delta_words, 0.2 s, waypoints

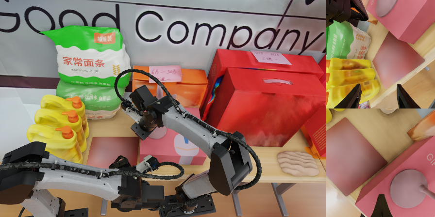R -6 730 511, -22 92 33, 62 -13 77, 0. L -55 730 364, -14 53 84, 47 78 -42, 54. Camera 878, 8 76 65, 99 -11 0

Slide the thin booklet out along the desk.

R left 28 down 18 away 16 tipaway 2 ccw 6 L left 6 down 14 near 6 tipaway 5 ccw 1 tipleft 6 close 6
